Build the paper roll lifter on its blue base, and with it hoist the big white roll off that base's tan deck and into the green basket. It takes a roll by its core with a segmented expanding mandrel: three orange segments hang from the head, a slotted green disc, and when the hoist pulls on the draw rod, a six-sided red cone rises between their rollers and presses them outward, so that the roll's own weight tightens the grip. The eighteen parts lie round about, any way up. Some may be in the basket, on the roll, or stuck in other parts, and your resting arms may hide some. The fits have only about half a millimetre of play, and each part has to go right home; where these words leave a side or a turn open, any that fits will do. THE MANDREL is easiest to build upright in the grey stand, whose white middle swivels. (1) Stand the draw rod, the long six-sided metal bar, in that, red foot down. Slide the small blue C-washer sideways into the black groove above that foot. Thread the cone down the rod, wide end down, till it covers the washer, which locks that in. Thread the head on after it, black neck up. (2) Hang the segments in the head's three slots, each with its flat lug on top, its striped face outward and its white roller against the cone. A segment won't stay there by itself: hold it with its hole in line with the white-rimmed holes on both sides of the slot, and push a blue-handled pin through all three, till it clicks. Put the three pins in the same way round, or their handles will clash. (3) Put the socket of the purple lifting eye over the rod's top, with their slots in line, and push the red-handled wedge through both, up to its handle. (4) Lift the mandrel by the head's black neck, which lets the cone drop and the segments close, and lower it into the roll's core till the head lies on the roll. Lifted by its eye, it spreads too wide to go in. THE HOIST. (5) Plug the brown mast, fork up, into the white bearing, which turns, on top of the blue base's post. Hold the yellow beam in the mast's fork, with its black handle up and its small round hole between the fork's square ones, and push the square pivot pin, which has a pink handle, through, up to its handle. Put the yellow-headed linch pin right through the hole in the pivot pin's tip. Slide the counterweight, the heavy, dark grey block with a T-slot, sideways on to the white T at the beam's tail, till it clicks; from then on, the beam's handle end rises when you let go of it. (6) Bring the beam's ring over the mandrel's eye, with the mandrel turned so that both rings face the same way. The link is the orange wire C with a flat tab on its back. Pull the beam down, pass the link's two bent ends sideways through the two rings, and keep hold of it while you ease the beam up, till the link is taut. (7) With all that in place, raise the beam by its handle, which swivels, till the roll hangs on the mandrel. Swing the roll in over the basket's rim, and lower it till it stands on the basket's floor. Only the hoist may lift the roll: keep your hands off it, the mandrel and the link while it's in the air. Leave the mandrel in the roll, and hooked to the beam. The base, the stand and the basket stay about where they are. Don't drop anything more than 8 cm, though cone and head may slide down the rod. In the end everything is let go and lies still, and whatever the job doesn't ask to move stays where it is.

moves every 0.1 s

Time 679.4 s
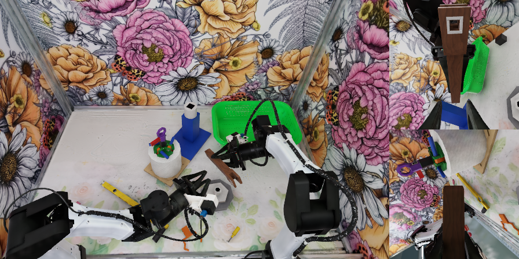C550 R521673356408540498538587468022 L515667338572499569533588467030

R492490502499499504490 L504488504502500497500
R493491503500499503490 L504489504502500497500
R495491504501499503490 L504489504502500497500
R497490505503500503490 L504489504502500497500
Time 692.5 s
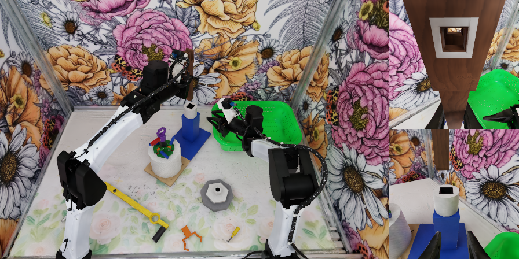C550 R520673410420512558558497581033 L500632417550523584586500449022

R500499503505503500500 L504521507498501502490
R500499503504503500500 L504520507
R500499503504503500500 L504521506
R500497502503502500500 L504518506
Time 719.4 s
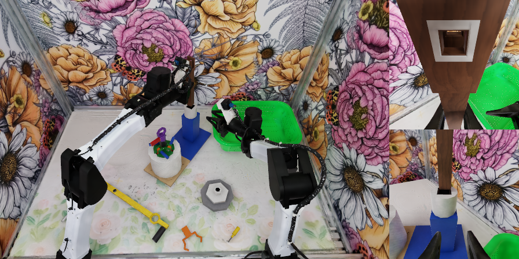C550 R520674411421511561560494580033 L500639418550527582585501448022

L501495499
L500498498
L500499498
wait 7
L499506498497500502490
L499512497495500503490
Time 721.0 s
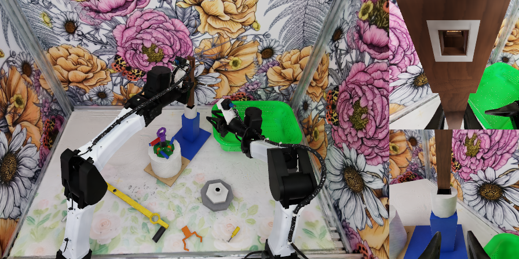C550 R520674411421511561560494580033 L501639418550528582585500447022

L496495501
L496496501
L496493501
L496491501502499500490
L498495501
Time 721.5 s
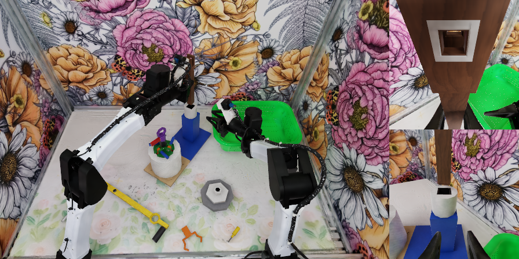C550 R520674411421511561560494580033 L500637418551527582585500447022

L498502502
L497506502500500500490
L497509502499500501490
L497511501
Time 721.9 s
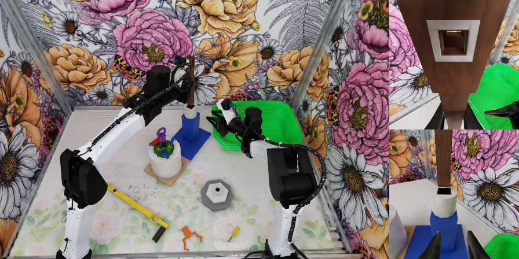C550 R520674411421511561560494580033 L500639418550527582585500447022

L498507500
L498505500
L497500500
L497498501
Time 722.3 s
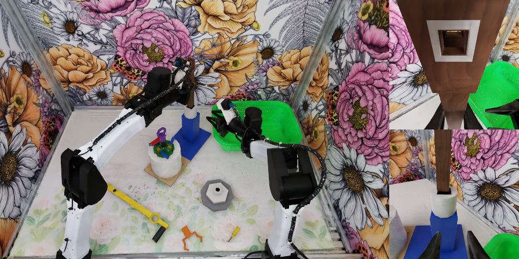C550 R520674411421511561560494580033 L501641418550529581585500447022

L497498501
L497498500
L498498500
L498497499
L498493499
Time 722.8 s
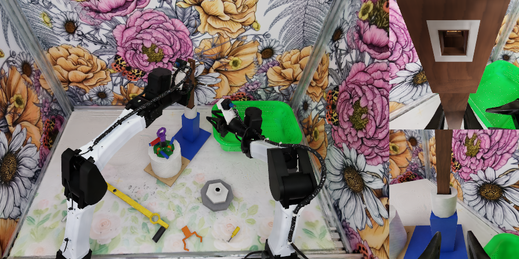C550 R520674411421511561560494580033 L501642418550529581585500447022

L498493499
L498494499
L498496499
hold
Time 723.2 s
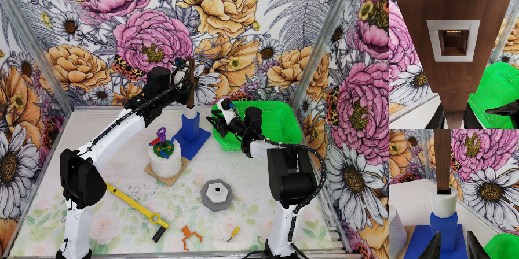C550 R520674411421511561560494580033 L500640418550528582585500447022

hold
L499503501
L500503501
L500502501
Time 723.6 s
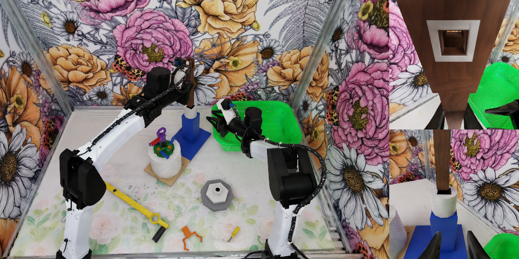C550 R520674411421511561560494580033 L500640418550528582585500448022

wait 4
L500502501
L500503501
L500503501
L500505501
L500506501
L500506501
L500504501
hold
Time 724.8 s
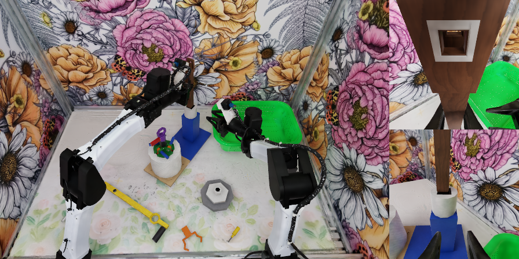C550 R520674411421511561560494580033 L500641418550528582585500448022

hold
hold
hold
hold
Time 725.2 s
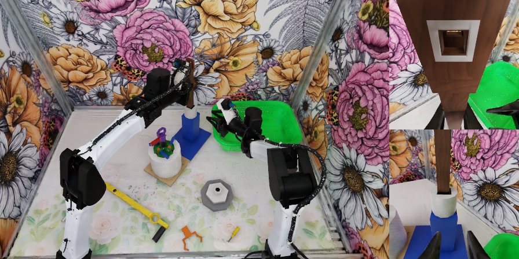C550 R520674411421511561560494580033 L500641418550528582585500448022

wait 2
L502500498
L504500497
L504500497
L504500497
L503500498
L502501498
L503498498
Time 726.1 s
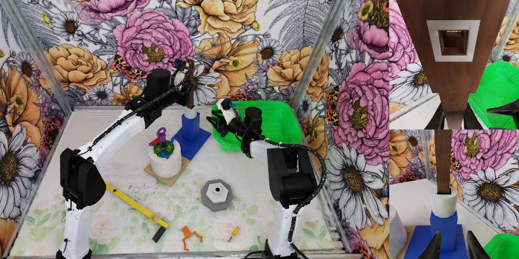C550 R520674411421511561560494580033 L500642418550528582585500448022

L503496498502501499490
L503498498
L503502498501501500490
L503502497
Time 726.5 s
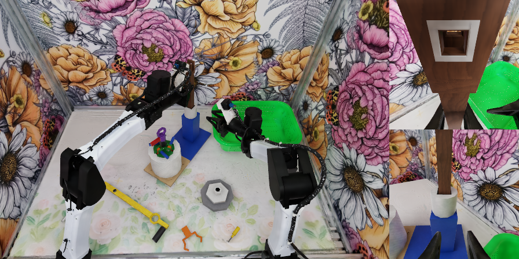C550 R520674411421511561560494580033 L500643418551527582585500447022

L503503497499500501490
L502506497
L502506497
L502506497
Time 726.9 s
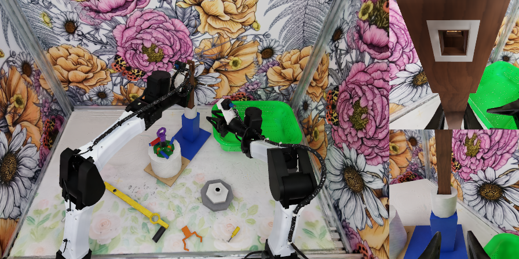C550 R520674411421511561560494580033 L500643418551527582585500447022

L502505497
L502505498
L502505498
L502505498
L501504498
L501504499
L501504499
L500504499
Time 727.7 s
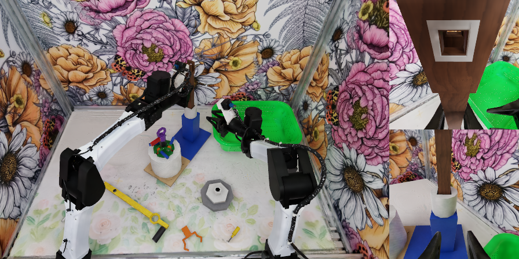C550 R520674411421511561560494580033 L500643418551527582585501447022

L500504499
L500503499
L500503499
L500503499
L500503499
L500503499
L500503499
L500503499
L500503499
L500503499
L500503499
L500503499
L500503499
L500503499
L500503499
L500504499
L500506499
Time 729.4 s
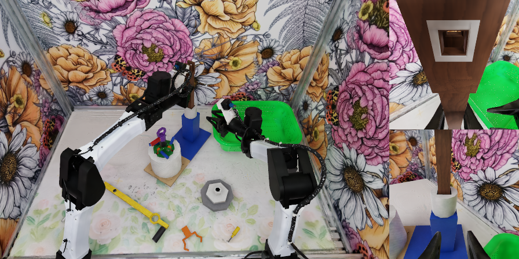C550 R520674411421511561560494580033 L500644418550527582585501448022

L500506500
L500506500
L500505499
L500506500
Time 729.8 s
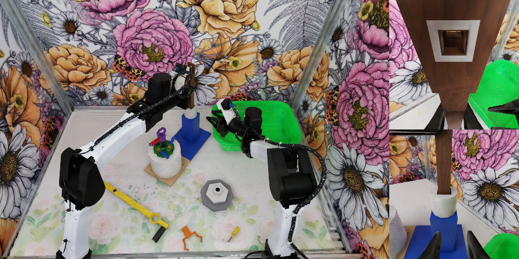C550 R520674411421511561560494580033 L500645418550527582585501448022

L500505499
L500505499
L500503499
hold
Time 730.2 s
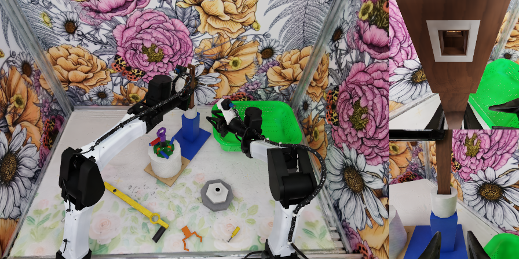C550 R520674411421511561560494580033 L500647418550528582585501448022

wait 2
L500501499
L500502500
L500504500
L500505500
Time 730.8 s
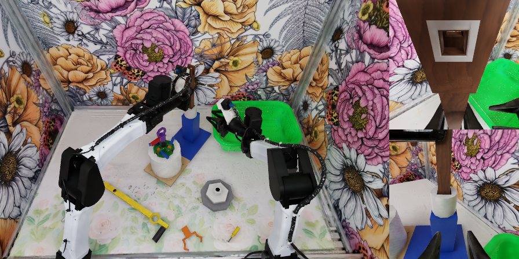C550 R520674411421511561560494580033 L500648418550527582585501448022

L500506500
L500506500
L500506500
L499505500
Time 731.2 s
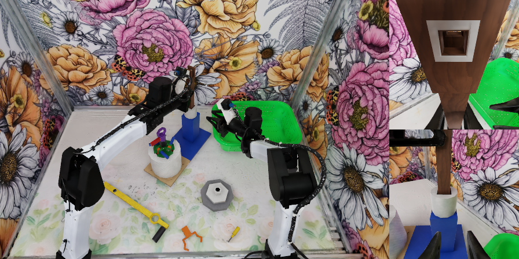C550 R520674411421511561560494580033 L500649418550527582585501448022

L499504500
L499503500
L500502501
L500502501
L500502501
L500502501
L499502501
L499502501
L499502501
L499502501
L499502501
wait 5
L500503500
L500505500
L500506500
L500507501
L500509501
L500510501
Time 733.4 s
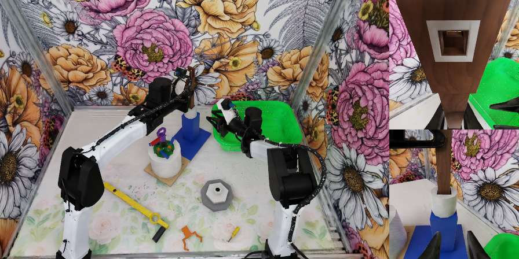C550 R520674411421511561560494580033 L500649418550527582585501448022

L501512501
L501512501
L501510501
L501509501
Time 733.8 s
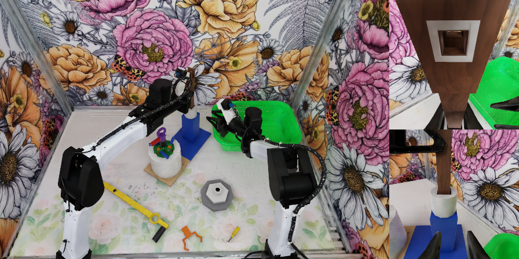C550 R520674411421511561560494580033 L500651418550527582585501448022

L500508501
L500508501
L500507501
L501507500
L501507500
L501506501
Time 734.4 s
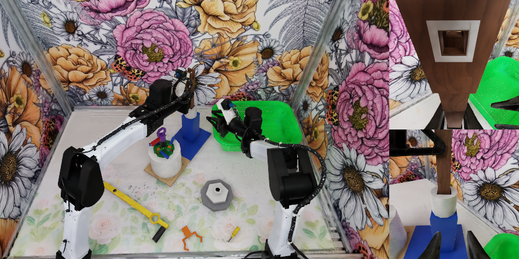C550 R520674411421511561560494580033 L500651418550527582585501448022

L500505501
L500505501
L500505501
L501505501
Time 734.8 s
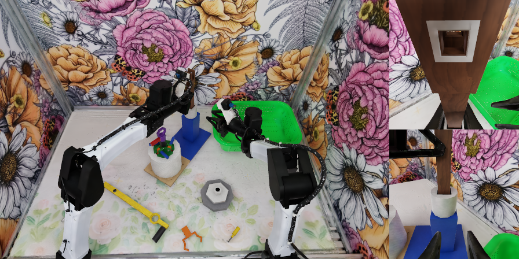C550 R520674411421511561560494580033 L500652418550528582585501448022

L501505501
L501506501
L500505502
L500504502
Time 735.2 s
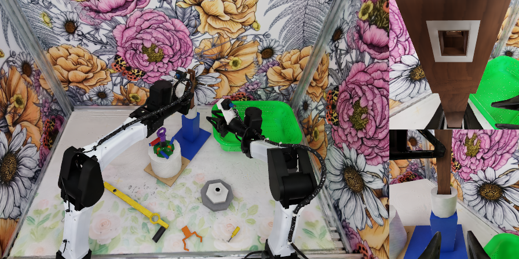C550 R520674411421511561560494580033 L501652418550527582585501447022

L501504501
L501504501
L501504501
L501504501
L501504501
L501504501
L501504501
L507503495499508500490
L512502490498516499490
L513504488498521500490
L513506487497524500490
L512507486496525500490
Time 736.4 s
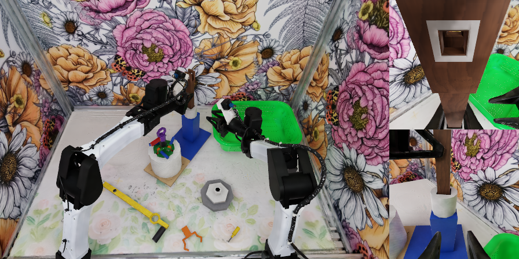C550 R520674411421511561560494580033 L500652418560527576578501438022

L512508485496526500490
L511510485495527501490
L510512484494528501490
L509514483493528502490
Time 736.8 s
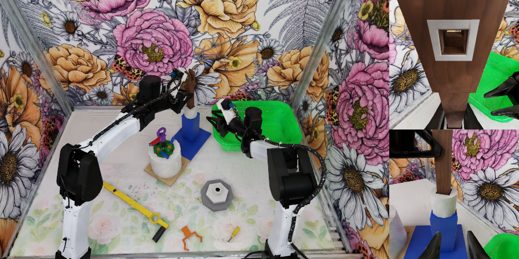C550 R520674411421511561560494580033 L500652418572526565567501425022

L509516482492528502490
L507515484492527502490
L505514487492525502490
L503511490493521501490
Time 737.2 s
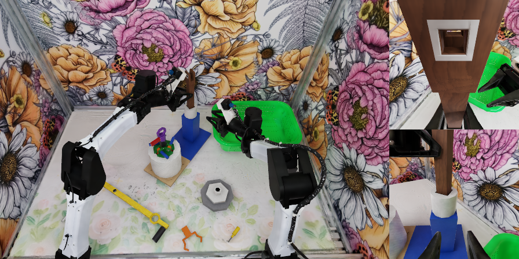C550 R520674411421511561560494580033 L501652418582527550552502414022

L502508493495518501490
L501504496497513500490
L500500499499510500490
L500500499500507500490
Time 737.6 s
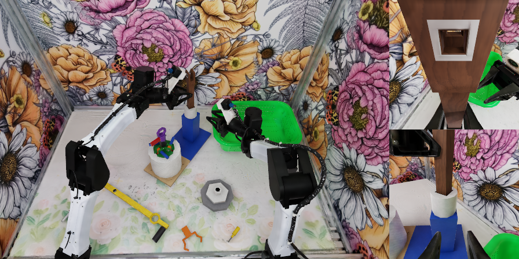C550 R520674411421511561560494580033 L501652418586528542543502410022

L500500499500505499490
L499500499500504499490
L499500499499503499490
L500500499499503499490
L499500499499503499523
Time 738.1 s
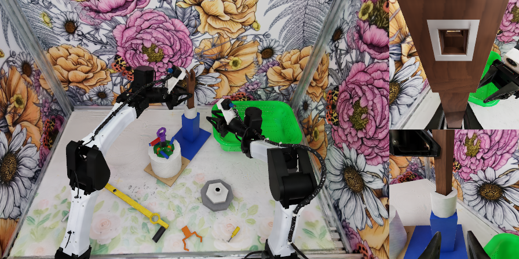C550 R520674411421511561560494580033 L501652418587528540542502409023

L499500499499503499523
L500500499499502499519
L502492502503501499500
L503485502506500498500
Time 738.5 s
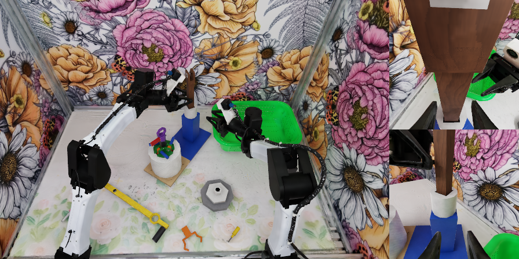C550 R520674411421511561560494580033 L500656417588531536539497408043

L502483502506500498500
L502488501505499498500
L501489501505499499500
L501491501504499499500
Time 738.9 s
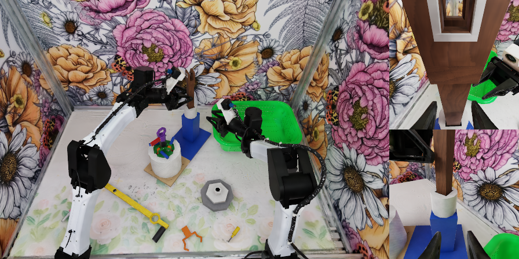C550 R520674411421511561560494580033 L500654418588529537539499408043

L500493501
L499495500
L499496500
L499497500
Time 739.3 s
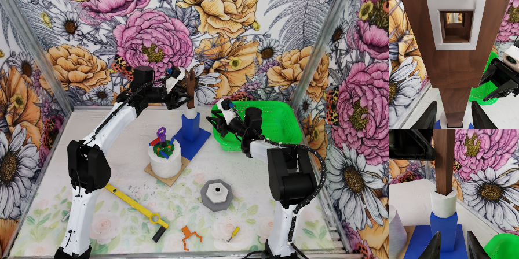C550 R520674411421511561560494580033 L500653418588528538539500408043

L498497500
L498498499
L499497499
L500497498
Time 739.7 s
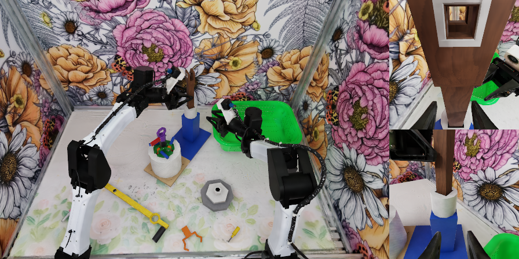C550 R520674411421511561560494580033 L500654419588528539540501408043

L499496498
L499496498
L499497498
hold
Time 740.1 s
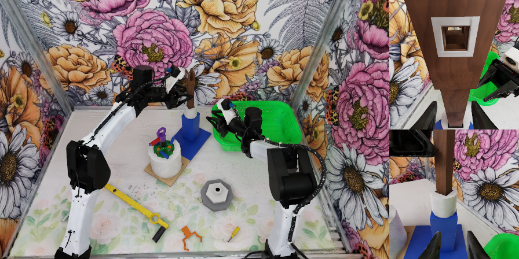C550 R520674411421511561560494580033 L500652418588527539540501408043

hold
L500504500
L500503500
L500502500
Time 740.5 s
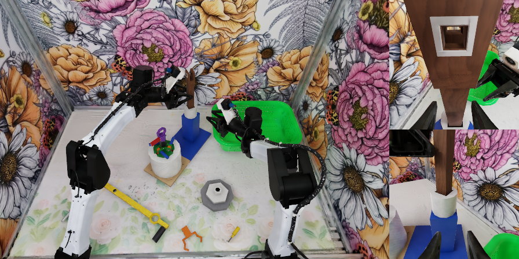C550 R520674411421511561560494580033 L500652418588528539540501408043

hold
L501502500
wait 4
L495499496500501500500
L489496493501502499500
L485498489500501500500
L481494489500501500500
